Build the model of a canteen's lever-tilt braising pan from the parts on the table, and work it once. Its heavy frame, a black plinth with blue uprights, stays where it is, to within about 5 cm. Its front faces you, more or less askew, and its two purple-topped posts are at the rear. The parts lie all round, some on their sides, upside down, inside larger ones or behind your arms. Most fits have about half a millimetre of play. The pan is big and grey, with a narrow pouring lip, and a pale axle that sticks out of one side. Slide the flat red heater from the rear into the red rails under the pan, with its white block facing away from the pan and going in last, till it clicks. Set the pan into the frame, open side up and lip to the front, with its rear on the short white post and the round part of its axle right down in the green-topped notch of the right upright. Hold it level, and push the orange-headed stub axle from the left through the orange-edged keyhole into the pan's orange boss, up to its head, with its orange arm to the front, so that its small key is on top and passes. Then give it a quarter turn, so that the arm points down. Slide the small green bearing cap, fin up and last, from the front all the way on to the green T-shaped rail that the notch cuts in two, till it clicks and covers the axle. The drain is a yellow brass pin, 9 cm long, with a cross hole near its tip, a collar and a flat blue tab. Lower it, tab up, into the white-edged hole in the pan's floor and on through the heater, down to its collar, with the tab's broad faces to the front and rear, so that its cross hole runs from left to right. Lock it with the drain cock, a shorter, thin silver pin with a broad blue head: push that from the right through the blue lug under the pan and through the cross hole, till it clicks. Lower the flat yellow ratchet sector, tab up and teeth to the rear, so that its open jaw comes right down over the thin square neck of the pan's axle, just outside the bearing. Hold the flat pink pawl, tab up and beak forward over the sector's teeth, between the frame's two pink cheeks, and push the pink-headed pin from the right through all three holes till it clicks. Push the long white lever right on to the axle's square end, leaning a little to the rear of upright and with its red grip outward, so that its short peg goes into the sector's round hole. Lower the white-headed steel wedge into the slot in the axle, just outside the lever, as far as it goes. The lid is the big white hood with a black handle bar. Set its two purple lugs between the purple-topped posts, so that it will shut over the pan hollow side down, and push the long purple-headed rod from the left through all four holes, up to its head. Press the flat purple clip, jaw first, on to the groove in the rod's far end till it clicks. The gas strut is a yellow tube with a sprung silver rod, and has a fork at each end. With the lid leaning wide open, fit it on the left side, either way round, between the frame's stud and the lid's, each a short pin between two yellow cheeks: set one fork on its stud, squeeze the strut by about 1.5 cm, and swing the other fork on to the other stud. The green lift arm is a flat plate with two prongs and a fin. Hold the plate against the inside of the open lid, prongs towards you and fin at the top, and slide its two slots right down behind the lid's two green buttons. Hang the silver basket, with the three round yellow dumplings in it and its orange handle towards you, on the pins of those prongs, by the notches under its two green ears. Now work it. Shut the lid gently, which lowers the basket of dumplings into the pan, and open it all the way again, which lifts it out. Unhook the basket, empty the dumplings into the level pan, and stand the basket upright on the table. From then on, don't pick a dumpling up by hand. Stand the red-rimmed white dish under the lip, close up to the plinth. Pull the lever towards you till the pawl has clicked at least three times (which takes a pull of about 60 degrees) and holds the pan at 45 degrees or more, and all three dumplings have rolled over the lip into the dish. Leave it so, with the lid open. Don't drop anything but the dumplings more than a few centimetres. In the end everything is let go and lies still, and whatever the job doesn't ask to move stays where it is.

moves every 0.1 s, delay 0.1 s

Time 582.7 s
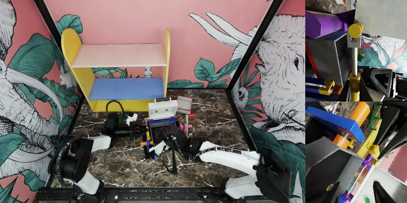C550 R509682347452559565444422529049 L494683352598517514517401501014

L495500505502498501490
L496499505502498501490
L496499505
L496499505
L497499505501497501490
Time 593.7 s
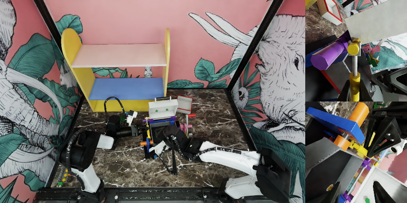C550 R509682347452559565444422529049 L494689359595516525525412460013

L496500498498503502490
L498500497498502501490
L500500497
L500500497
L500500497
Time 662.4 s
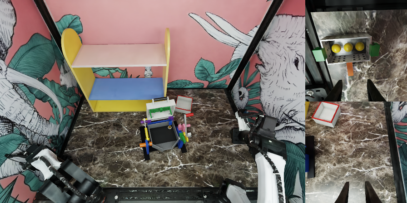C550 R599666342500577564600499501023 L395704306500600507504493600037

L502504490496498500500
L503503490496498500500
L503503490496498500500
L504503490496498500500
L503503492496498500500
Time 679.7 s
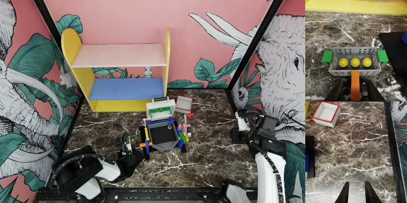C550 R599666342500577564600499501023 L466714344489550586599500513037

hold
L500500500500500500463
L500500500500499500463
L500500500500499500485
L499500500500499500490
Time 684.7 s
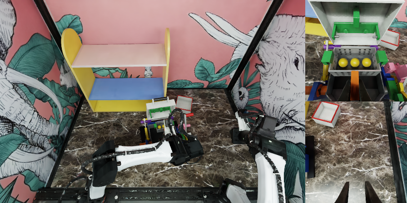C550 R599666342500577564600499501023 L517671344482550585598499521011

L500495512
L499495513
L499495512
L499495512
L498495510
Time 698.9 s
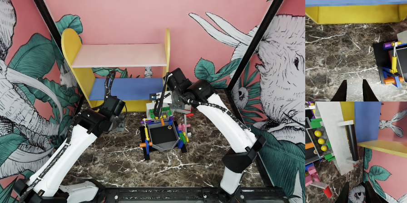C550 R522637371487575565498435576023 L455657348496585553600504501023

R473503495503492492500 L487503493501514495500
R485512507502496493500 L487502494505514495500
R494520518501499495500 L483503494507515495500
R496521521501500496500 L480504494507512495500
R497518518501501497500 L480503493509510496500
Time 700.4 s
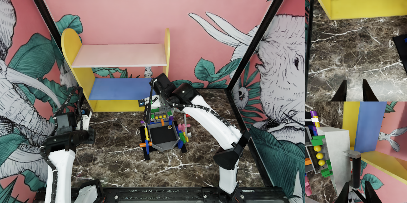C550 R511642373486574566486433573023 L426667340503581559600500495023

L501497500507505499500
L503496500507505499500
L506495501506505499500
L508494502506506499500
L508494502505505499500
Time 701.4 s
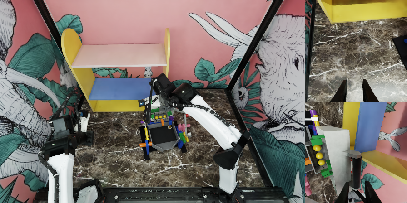C550 R511643373487574566485433573023 L426666340505577563600501492023

hold
hold
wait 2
R499504504
R499508507
R498510510
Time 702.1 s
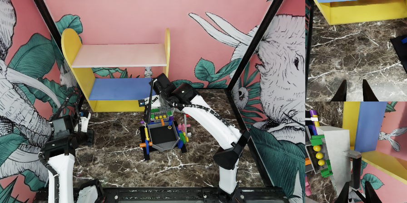C550 R511643374487574566486433573023 L426666340506577564600500491023

R498510510
R496506508
R496505506
R495505506
R495507506
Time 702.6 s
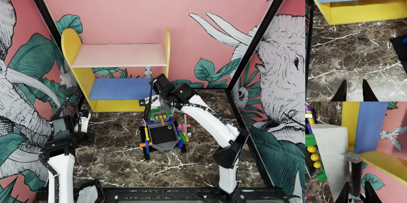C550 R512646377488574566486433573023 L426666340506577564600500491023

R495508507
R495507505
R495504503
R496502501
R496501500
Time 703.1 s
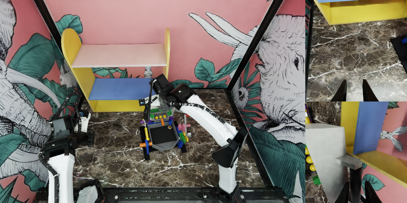C550 R511648379489574567486432572023 L426666340506577564600500491023

R496501500
R496501499
R497501499
R498501500
hold
hold
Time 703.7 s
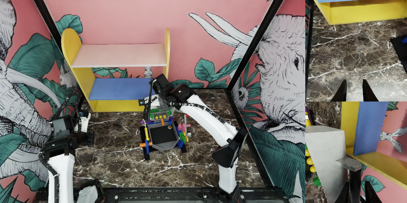C550 R511648379487574566486433572023 L426666340506577564600500491023

hold
hold
hold
R500500500500500500477
R501500500500500500477
R500499500500500500486
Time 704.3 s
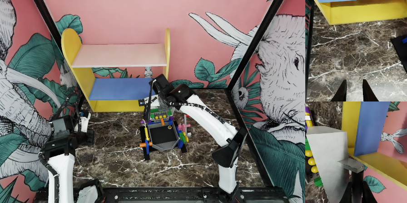C550 R510648379487574566485433573015 L426666340505577564600500491023

R500499500501500500486
R500499501501500500486
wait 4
R501499490
R502498480501501501490
R505500468
R509502458499502501490
R510507451498502501490
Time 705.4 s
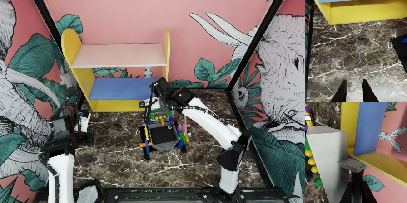C550 R511648375486572569486430570015 L426666340505577564600500491023

R511510449497502501490
R510515452497502501490
R509519455496502501490
R508523458497502501490
R507526461497502501490
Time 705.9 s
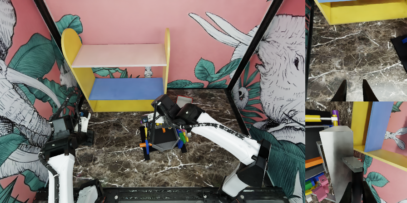C550 R515652358486571569486430570015 L426666340505577564600500491023

R506529464497502501490
R504531468497502502490
R503533472498502502490
R501534475
R499532481
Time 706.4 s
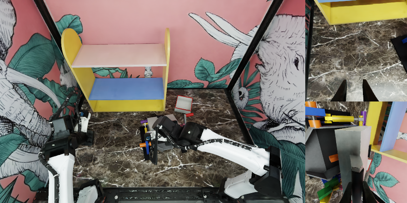C550 R518665343487574566485433572015 L426666340505577564600500491023

R498526488502501503490
R497512496504501504490
R496504500505501504490
R496498502506501504490
R497496503507500504490
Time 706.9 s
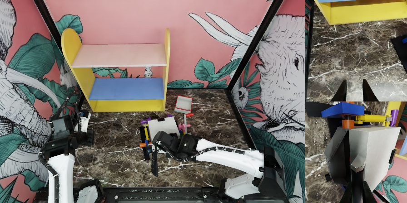C550 R519680336488578562484437576015 L426666340505577564600500491023

R497495503507500503490
R498492504507500503490
R498492503506500502490
R499494502505500502490
R499497501503500501490
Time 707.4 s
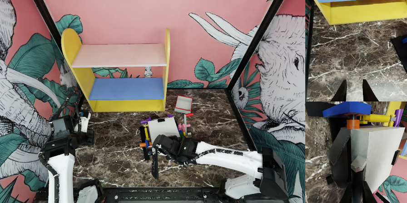C550 R519683335487576564485435574015 L426666340505577564600500491023

R499500500
R500502500
hold
hold
hold
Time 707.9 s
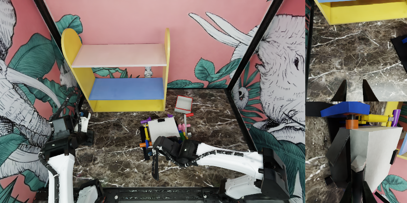C550 R519683335487574566485433573015 L426666340505577564600500491023

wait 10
R503492502499499498490
R505482503498499496490
R504468509498499496490
R502456514499498496490
R500450520501498497490
R499451525502498497490
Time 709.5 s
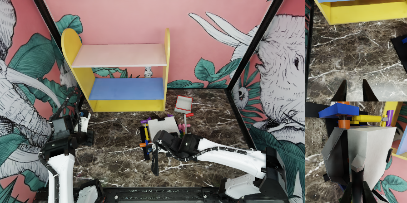C550 R519674338487577563485436575015 L426666340505577564600500491023

R497455529502498497490
R496459531502498497490
R495465534501498497490
R494470534500497497490
R494476535499497497490
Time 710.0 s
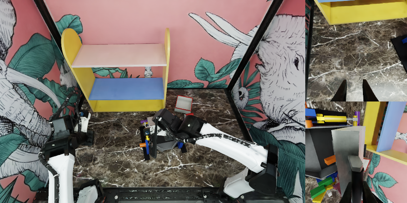C550 R516658350486574566486433572015 L426666340505577564600500491024

R494481534498497497490
R494486534497498497490
R494490531496498497490
R497495519496498497490
R498498514496498498490
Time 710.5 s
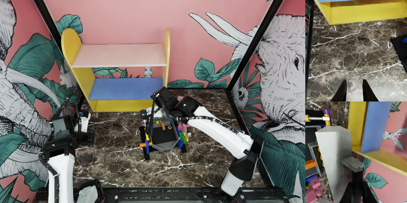C550 R513649367487572568486431571015 L426666340505577564600500491024

R499499510496498498490
R498499512496498498490
R498499511497499498490
R499499507497499498490
R500500504497499498490
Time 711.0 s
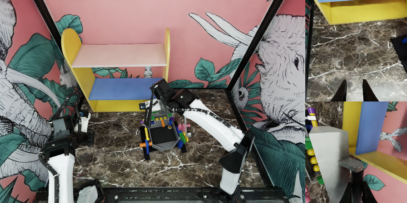C550 R511648375487572568486431571015 L426666340505577564600500491024

R500500502497499499490
R500499502497499499490
R500499503497500499490
R500499504
hold
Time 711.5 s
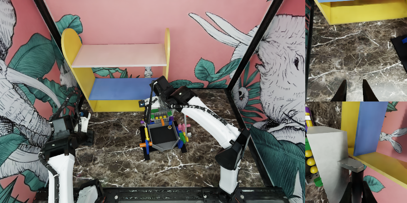C550 R511648378486573567485431571015 L426666340505577564600500491024

hold
hold
hold
hold
hold
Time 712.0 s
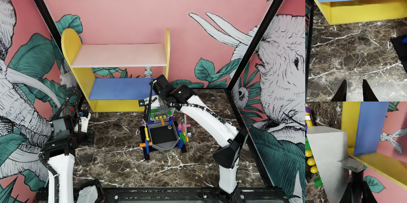C550 R510648378487574566485433573015 L426666340505577564600500491024

hold
hold
R500500501
R500500502
R500500502500500500514
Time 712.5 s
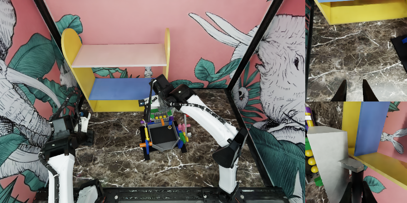C550 R510648378487575565485433573015 L426666340505577564600500491024

R500500502500500500509
R500500502501500500507
hold
hold
hold
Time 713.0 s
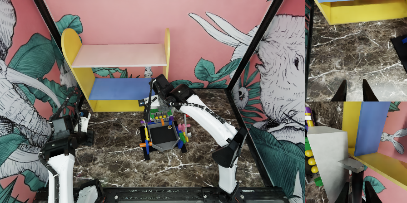C550 R510648378487575565485433573024 L426666340505577564600500491024

hold
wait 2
R501499498
R502497495499500499500
R503493493499500499507
R504489491499500499508
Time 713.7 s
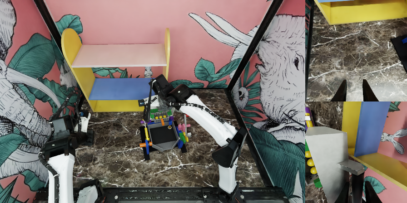C550 R510649378487575565485434573026 L426666340505577564600500491024

R504484487499500499507
R505482485
R504479481501504501500
R502477478502506504500
R494481478504510510500
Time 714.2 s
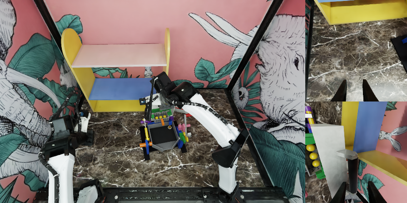C550 R511644375488574566486433573032 L426666340505577564600500491024

R489482481507514517500
R488487480510517522500
R486490479511519525500
R487490481512519527500
R488488484512519528500
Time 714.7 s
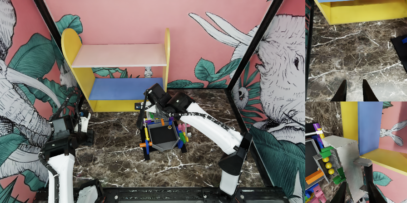C550 R507647367488570570505430571032 L426666340505577564600500491024

R492491485512518529500
R493491484512518530500
R495492484511517531500
R495490485511517532500
R498490488510516532500
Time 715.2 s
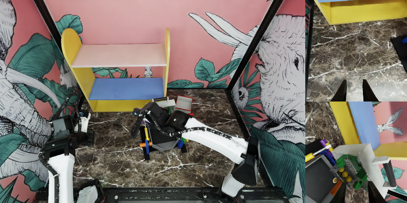C550 R504654360485560578534429561032 L426666340505577564600500491024

R500490490510516533500
R501489492510516533500
R502489492509515534500
R503488492509515534500
R505489492508514534500
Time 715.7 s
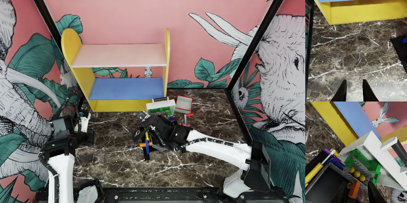C550 R505660356483550585563439549032 L426666340505577564600500491024

R506489492508514535500
R508489491508514535500
R509490490508513535500
R510490490508513535500
R512491490507512535500
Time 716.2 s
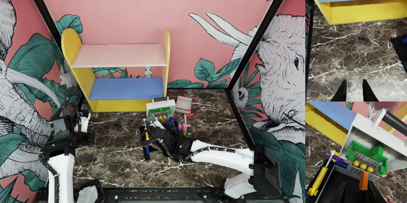C550 R509666352481541589585460536032 L426666340505577564600500491024

R513491490507512536500
R514493490506510532500
R512493491505508527500
R510492492505506522500
R506490498504505518500
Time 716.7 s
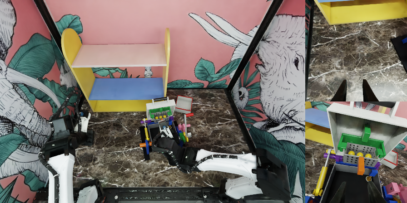C550 R514671348481532593596485525032 L426666340505577564600500491024

R504490502504504514500
R502490506503503511500
R502493506503503509500
R503496507502503507500
R502499507501502506500
